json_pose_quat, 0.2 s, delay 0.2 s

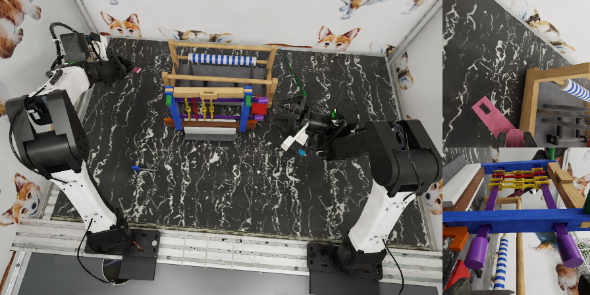R 383 -96 132, 21 98 0, 1 0 100, 84. L 523 369 121, 69 -40 -60, 17 -73 67, 14. Camera -33 35 801, 40 3 -92, 8 -100 1
{"right": {"position": [0.383, -0.096, 0.132], "rotation": [0.072, 0.077, 0.704, 0.703], "gripper": 0.084}, "left": {"position": [0.523, 0.369, 0.121], "rotation": [0.306, 0.871, 0.210, 0.323], "gripper": 0.014}}

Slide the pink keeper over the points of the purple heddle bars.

{"right": {"gripper": 0.085}, "left": {"position": [0.468, 0.340, 0.151], "rotation": [0.384, 0.814, 0.356, 0.250], "gripper": 0.000}}
